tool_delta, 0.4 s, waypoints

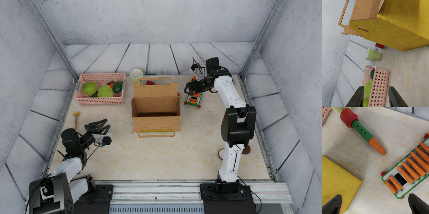R 158 777 632, -45 81 38, 84 24 49, 91. L -281 793 430, 59 16 79, 20 92 -34, 35. Camera 950, -1 83 55, 100 2 0

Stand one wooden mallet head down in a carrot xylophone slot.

R487535531459488548502 L437497490491469448501
